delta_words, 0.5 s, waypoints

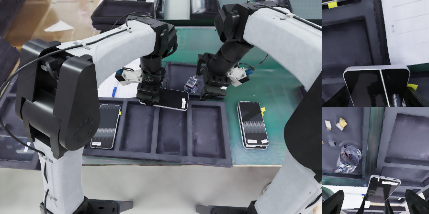R 123 454 319, -31 95 1, 4 2 -100, 92. L -38 499 314, -4 100 -4, 21 5 98, 76. Camera 572, -1 88 47, 100 2 0

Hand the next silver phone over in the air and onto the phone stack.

R left 36 down 3 near 8 tipnear 2 cw 8 tipleft 2 open 1 L right 9 up 12 away 7 tipaway 2 ccw 8 tipright 1 close 21
